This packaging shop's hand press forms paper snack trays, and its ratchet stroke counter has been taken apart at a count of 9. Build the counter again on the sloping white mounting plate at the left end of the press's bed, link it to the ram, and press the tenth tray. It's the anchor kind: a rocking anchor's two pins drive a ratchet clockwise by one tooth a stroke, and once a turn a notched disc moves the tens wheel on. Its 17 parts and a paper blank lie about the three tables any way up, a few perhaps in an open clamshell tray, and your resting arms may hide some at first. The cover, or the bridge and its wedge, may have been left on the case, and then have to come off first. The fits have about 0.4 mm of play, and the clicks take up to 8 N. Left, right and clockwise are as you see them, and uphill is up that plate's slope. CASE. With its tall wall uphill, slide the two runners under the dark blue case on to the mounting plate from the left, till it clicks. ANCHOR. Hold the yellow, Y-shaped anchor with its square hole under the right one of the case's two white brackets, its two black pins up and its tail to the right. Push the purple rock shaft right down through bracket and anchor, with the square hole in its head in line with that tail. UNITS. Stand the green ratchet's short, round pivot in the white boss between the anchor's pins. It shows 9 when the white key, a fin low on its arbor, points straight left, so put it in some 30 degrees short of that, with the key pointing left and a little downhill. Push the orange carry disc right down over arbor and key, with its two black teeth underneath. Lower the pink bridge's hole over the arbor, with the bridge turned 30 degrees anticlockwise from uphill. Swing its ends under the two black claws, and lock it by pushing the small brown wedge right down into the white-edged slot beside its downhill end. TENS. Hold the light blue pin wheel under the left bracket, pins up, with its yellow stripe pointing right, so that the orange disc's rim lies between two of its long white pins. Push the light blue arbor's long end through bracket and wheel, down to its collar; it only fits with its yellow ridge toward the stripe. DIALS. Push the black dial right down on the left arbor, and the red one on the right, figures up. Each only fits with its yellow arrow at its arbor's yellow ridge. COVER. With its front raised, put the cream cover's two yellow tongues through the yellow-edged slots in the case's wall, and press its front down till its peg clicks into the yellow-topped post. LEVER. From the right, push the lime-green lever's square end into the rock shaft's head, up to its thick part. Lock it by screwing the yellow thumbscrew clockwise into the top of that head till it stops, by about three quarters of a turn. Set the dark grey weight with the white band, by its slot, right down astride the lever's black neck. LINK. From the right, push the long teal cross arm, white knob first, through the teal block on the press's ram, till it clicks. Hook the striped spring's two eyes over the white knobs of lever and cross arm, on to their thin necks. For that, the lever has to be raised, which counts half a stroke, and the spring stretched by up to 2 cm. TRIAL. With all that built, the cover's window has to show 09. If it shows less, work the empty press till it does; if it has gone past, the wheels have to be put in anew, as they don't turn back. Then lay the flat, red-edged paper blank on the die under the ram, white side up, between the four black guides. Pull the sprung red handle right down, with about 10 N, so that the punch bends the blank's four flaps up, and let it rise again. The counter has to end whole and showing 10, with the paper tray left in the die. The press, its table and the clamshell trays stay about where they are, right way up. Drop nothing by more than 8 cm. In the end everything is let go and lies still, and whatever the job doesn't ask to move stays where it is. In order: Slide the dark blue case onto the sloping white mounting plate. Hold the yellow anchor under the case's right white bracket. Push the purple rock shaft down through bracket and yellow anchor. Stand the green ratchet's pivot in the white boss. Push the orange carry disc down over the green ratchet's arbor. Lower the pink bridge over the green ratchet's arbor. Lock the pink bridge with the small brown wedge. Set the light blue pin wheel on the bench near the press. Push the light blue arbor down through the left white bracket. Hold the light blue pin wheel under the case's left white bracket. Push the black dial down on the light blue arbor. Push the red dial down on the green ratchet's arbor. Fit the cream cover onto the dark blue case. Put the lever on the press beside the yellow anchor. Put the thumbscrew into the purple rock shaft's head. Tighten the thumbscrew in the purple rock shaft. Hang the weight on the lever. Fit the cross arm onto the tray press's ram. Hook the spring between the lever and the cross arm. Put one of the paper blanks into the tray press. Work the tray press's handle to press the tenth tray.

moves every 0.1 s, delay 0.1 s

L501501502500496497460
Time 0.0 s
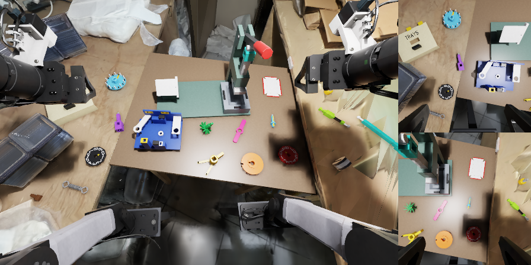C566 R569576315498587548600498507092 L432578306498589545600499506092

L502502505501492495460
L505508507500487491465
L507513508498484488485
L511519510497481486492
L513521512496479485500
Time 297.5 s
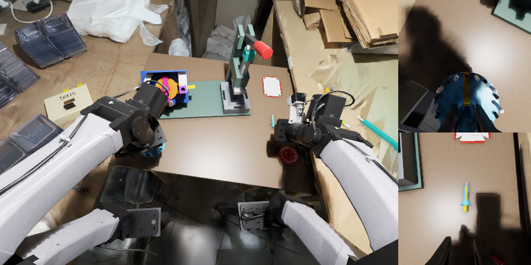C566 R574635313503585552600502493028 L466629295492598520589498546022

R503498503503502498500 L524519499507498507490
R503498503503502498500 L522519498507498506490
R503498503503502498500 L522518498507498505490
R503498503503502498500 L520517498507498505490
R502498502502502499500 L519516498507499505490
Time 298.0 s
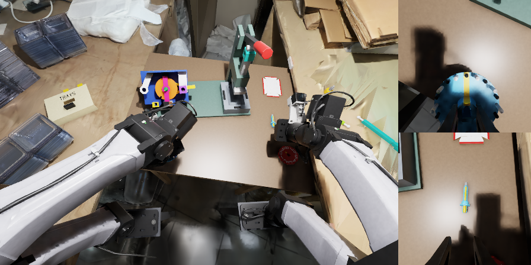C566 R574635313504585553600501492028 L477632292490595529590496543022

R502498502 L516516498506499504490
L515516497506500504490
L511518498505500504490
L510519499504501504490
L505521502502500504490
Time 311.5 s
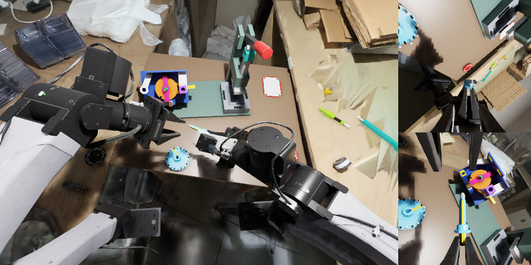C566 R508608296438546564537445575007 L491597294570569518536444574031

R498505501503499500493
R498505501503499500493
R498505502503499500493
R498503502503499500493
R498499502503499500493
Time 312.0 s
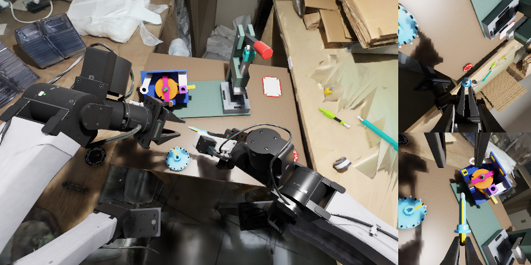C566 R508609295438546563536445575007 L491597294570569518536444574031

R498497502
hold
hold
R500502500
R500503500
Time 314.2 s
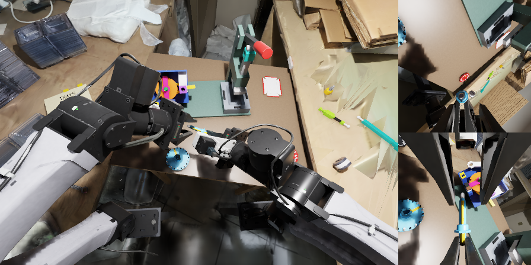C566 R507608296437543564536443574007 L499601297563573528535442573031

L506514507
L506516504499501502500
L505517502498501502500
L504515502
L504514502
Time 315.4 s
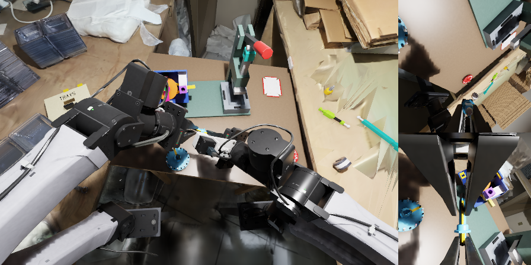C566 R507608296437543564536443574007 L500605297562574526536444574010

L500501502501500500494
L500501502501500500494
L500500502501500500494
hold
hold
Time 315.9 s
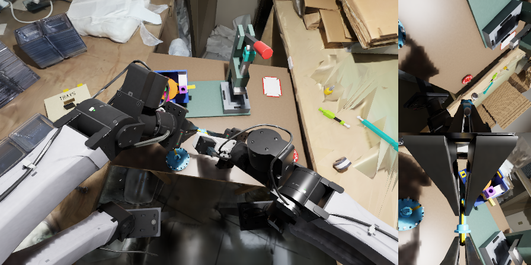C566 R507609296437544564536443574007 L501605298562574526536443574008

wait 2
R500499500500501501517
R500499500500501501517
R500499500500500501514
L499500498
L499500497
L499500497
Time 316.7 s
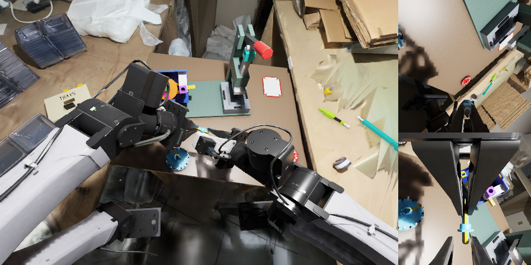C566 R507609296437544564536443574023 L501605299562574528536442573008

R503503499499501499500 L499500497
R505506497497501498500 L499500497
R509507493497501497500 L499500497
R512506489496501496500 L499500497
R515503487497501497500 L499500497
R515501486497501497500 L499500497
R513500487498500497500 L500500497
R511499489498500497500 L500500497
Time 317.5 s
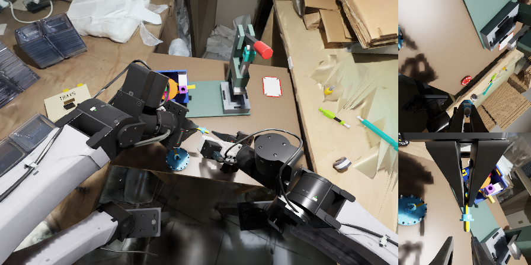C566 R510608293437544564536443574023 L501605299562574528536442573008

R509499490497500498500 L502494503503500497494
R507498489496499498500 L505489508508500494494
R507494487495500501500 L506481513514500491494
R508490486495500504500 L508472517520499487493
R504481488494501511500 L507462520526499484493
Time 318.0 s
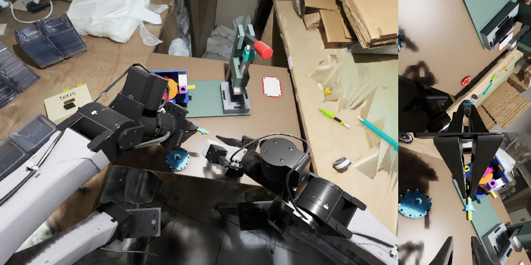C566 R513608290438546563537445575023 L501606299563572530535440571008

R501476490492502516500 L505458521529498482493
R496475493489502520500 L503455519531498481493
R493478497486503522500 L502453517531498481493
R493480499484503523500 L501450513532499481493
R491477501485503524500 L499447511532499481493
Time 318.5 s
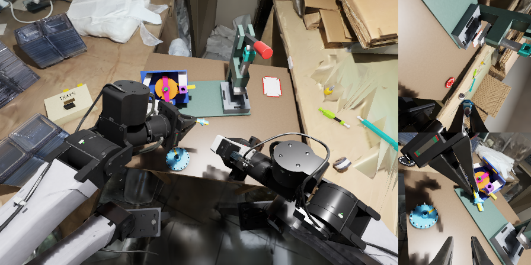C566 R513603287432541561549462579023 L500599302571551548523418553008

R490476502485502524500 L497447507533499482493
R489475502485502524500 L496445503533499482493
R490475503485501524500 L494446498533499483493
R490474503485501524500 L492446495533499483493
R491473503485501523500 L491452493529499485493
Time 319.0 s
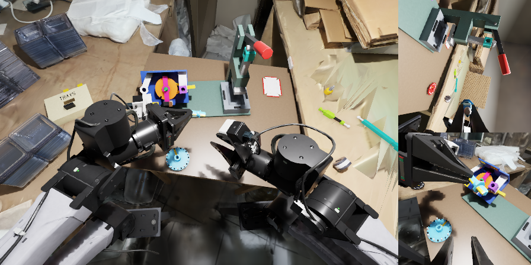C566 R511600289426536557559494580023 L497590302575524562509404526008

R490473502485500523500 L491457492526499487493
R491472502485500523500 L493467493520499490493
R492472502485500523500 L494476495514499493493
R493472502485499523507 L496479497511500494493
R493472502485499522507 L497479499509500495493
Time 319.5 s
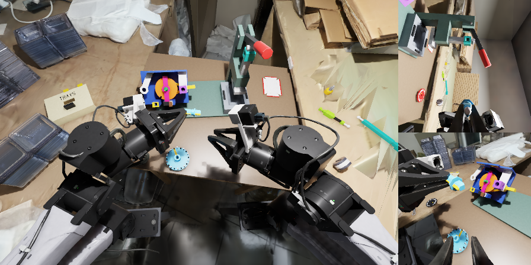C566 R509597290421530553560526575025 L494586300575507566501400510008

R494472502484499522500 L499479499509500495493
R494472501484498521500 L500478498509501495493
R495471501484498521500 L500478498509501495493
R496471501484497521500 L500479498508501495493
R496472500484497521500 L500481499507500496493
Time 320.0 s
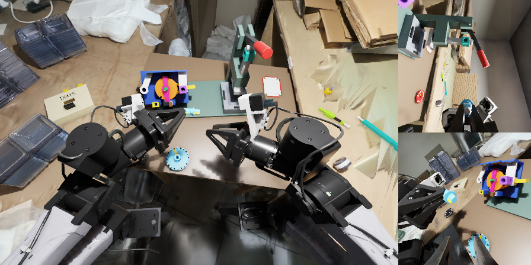C566 R508593292416524548552557564029 L494585300575505566500400508008

R497473500484496520500 L500485499506500497493
R497474499484496519500 L500490500504500498493
R499475500483496519500 L500494500
R499475499483495518500 L500497500
R500475499482495518500
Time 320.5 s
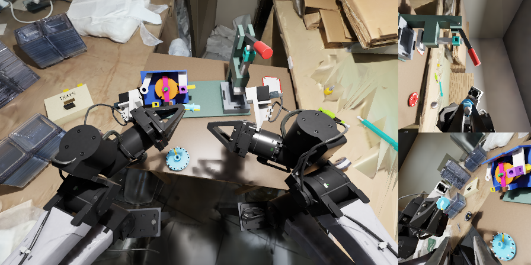C566 R508589293411516543537581546029 L494581300575499566497400501008

R500476498482494517500
R501476497482493517500
R502476497482493516500
R503476497482493515500
R503478496483493514500
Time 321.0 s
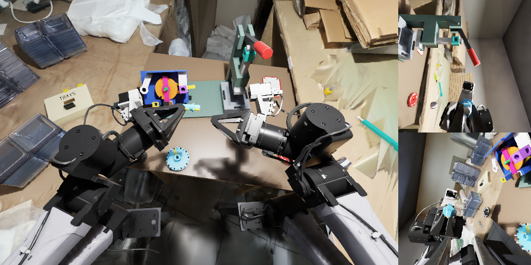C566 R509586294407510536518596522029 L494581300575498566497400501008

R504479497483493513500
R504481498486494511500
R505484499488495508500
R504487500494497505500
R504489502498499503500
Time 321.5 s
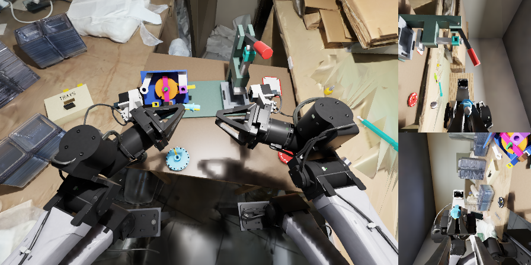C566 R511583295405505531505600499029 L494581300575498566497400501008

R502490501
R502491501
R501491500
R501492500
R501492500
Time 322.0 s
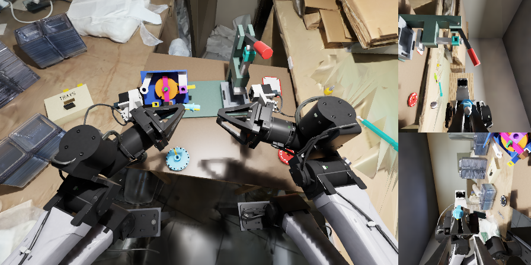C566 R512582295405504531503600496029 L494581300575498566497400501008

R501492500
R501492500
R501494500
R500497500
hold
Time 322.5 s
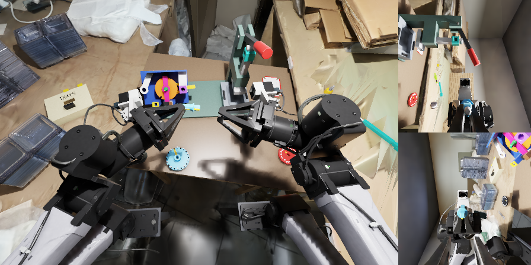C566 R512580295405503531503600498029 L494581300575498566497400501008

hold
hold
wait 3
R499498504502503500500
R499496509503506500500
R495496512504508501500
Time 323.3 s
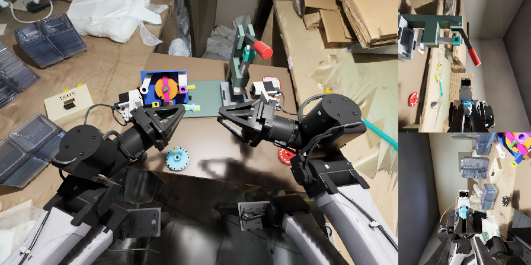C566 R512580295405503531503600499029 L494581300575499566497400502008

R491497513503508502500
R487499511502507502500
R487503511499507502500
R488506510498505501500
R489507509497505501500
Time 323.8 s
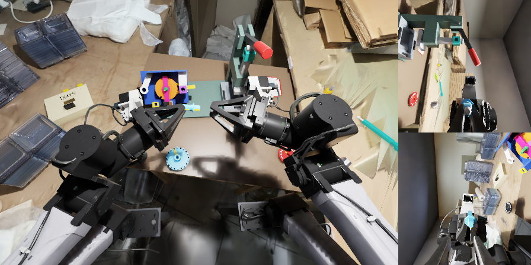C566 R507578297406500533502600505029 L494581300575499566497400502008

R490507509497504501500
R490506508497504501500
R494504507498504501500
R495503506498503501500
R495502506498503501500
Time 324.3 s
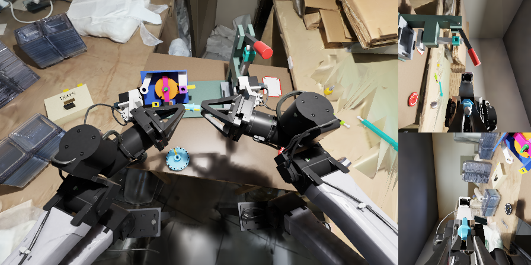C566 R503580299406501534502600503029 L494581300575499566497400502008

R493503505498502501500
R493502504
R495501503498501500500
R496502501497501500500
R498501501497501500500
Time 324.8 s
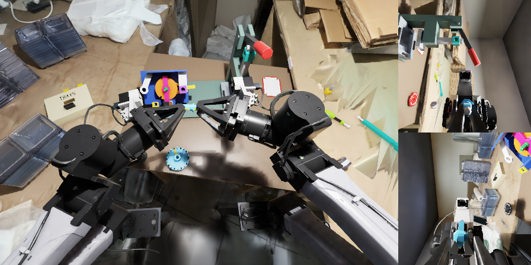C566 R501581300406502533503600502029 L494581300575499566497400502008

R498502501497501500500
R499503502497502500500
R499503502497502500500
R499503502497502500500
R499503502497502500500
R500503502497502500470
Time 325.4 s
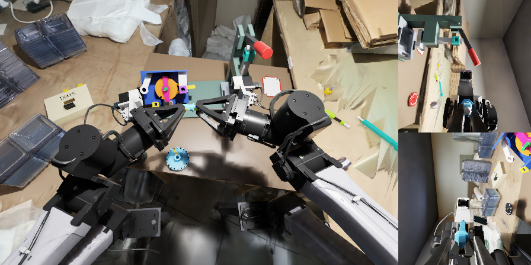C566 R500581299406502533503600502029 L494581300575499566497400502008

R500503501497501500470
R500503501498501500489
R500502501498501500493
R500503501498501500493
R501503500498500500493
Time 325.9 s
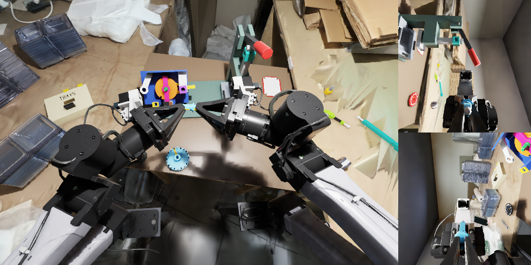C566 R500581300406502534502600501007 L493581300575499566497400502008

R501502500
R501502500
R501502500
R500502500
R500502500
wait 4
R500501500 L501501499499501500517
R499500500 L501502498498501500517
L501503497498502500514
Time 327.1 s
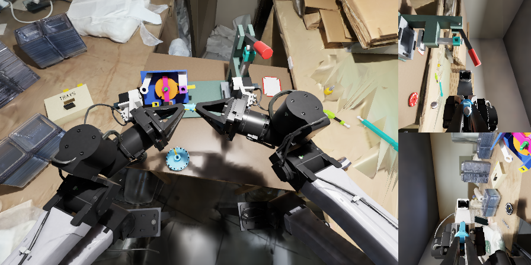C566 R500582300406502534502600499007 L493581300575499566497400502017

R499498499 L500506495497502500500
R500496500 L497508492496503501500
R500496499 L494510489495503501500
R500496499 L490510488495502501500
R500496499 L489511487496502501500
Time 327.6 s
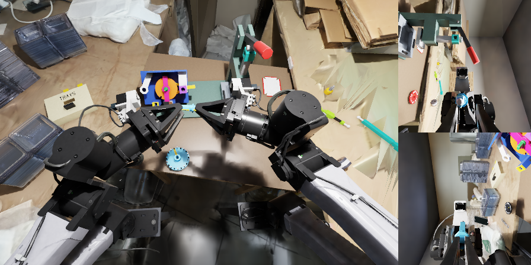C566 R500582300406503534503600498007 L492580298576498565497400501024

R500497500 L489509491497500500500
R500496500 L490509495498499500500
R502499496500499500493 L495513498496499501500
R504501493498497499493 L498516500495500501500
R509498489497496499493 L499524496493502503500
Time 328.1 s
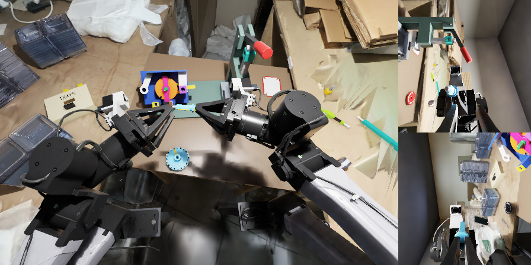C566 R500582300406503534503600497007 L488576295575494566495400497024

R515495486497495499493 L497529493491503505500
R520489483498496499493 L493533494491501508500
R521486480498495500493 L490536497491498512500
R520485478499495500493 L493538501492497518500
R519486478500495500493 L495536503494496523500
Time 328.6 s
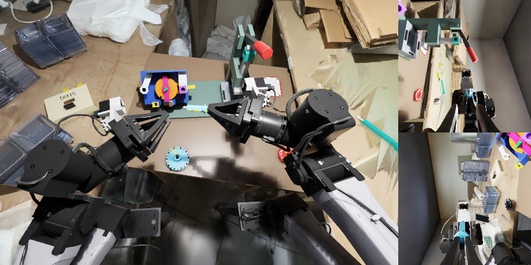C566 R507578297406503534502600496007 L485581293574501567501400501024

R516487484501496500493 L500532505496498527500
R513487490503497500493 L504534508496498530500
R510489499504497500493 L507538507495501531500
R509491506505497500493 L506540505495502532500
R508494512504497499493 L503537502497502531500
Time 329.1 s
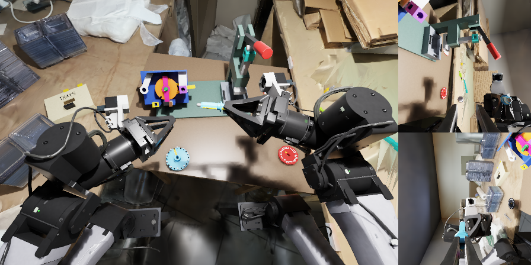C566 R514571294406501534501600500007 L488587293572524565529404502024

R507496516504497499493 L502535499498504531500
R507497517504498499493 L501534497498505531500
R507497515505498500493 L499533497498506531500
R507496512506498500493 L499532495499507531500
R507495511506498499493 L497532494499508531500
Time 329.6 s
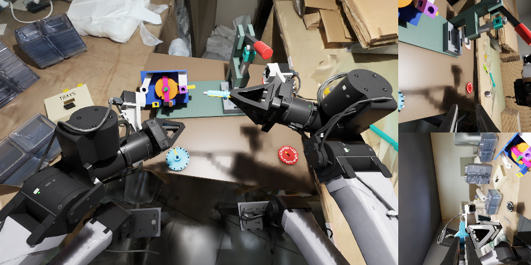C566 R517572302406502535501600497007 L492594293566546559558419499024

R507494510506498499493 L496531492500509531500
R507495509505498499493 L495529492500510530500
R506499508504498500493 L493528490500511530540
R505500507504498500493 L492528490500512530540
R504499506504498500493 L491525489501512530540
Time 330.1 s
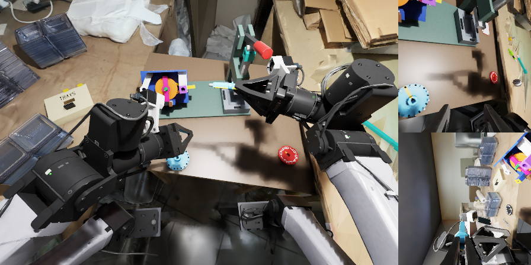C566 R520571307406502535501600498007 L494600290557565550579440488053

R504499505503499500493 L491525489501513530524
R503499504 L490524489500513530515
R503499503502500500493 L488523489500513530500
R502499502 L487522489501514529500
R501498501 L486521488501515529500
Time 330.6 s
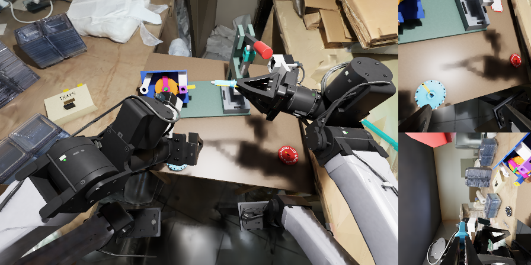C566 R521572309406502535501600498007 L495603287545578544589465471087

R501498501 L486521490501515529500
R501498501 L487520491502515529500
R501499501 L487522492502516529500
L487524492502516528500
L487526493502516528500
